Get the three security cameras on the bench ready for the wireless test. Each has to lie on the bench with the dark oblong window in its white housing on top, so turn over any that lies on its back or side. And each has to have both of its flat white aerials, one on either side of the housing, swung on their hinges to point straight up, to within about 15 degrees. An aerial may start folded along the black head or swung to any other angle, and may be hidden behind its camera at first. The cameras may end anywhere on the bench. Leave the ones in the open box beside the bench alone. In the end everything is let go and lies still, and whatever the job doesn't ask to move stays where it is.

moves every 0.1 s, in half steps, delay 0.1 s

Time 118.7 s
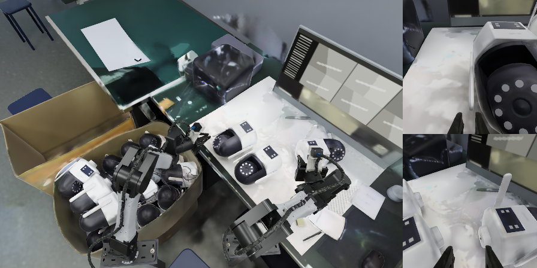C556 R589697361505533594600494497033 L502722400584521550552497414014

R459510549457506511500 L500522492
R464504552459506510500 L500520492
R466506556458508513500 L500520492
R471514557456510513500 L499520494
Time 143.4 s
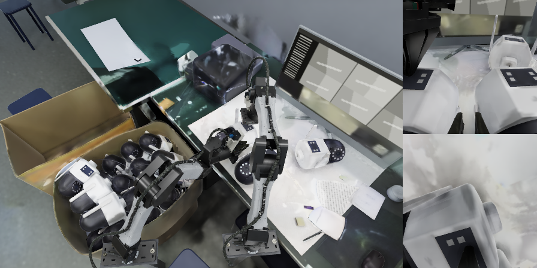C556 R545711407495598520599503510000 L541711382589513543544493411014

R499520494492500500500 L431466469512504498500
R499520494492498500500 L418490459507504505500
R499520494492498500500 L435480470509504502500
R499520494492500500500 L440482473510504500500
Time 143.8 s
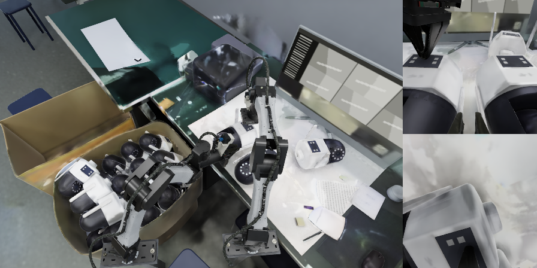C556 R545711407495598520599503510000 L531713378589516543545493411014

R499522494492500500500 L441490471510506500500
R499520494492500500500 L435504468509506502500
R499522494492498500500 L451494477511504502500
R499520494492500500500 L469490488512504500500
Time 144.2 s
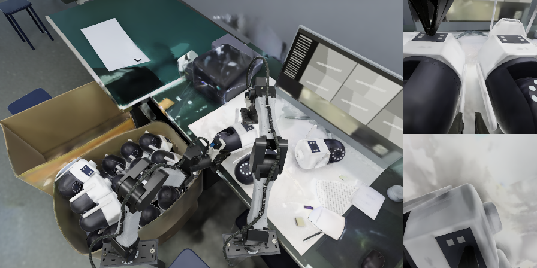C556 R545711407495598520599503510000 L522718375588521543545493411014

R499520494492500500500 L482490493514506499500
R499520494492500500500 L485498495512506500500
R499520494492498500500 L483510495508504500500
R499520494492498500500 L485516495504504501500
